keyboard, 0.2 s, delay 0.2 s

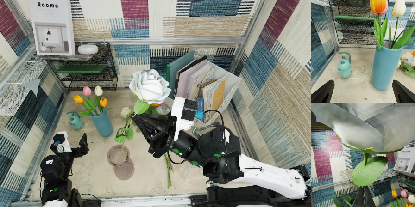R -41 315 215, -84 -44 32, 26 18 95, 4. L -372 690 360, -5 10 99, 100 0 5, 92. Camera 886, 0 78 63, 100 0 0

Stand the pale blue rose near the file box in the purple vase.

R> a3 f3 w1 x4
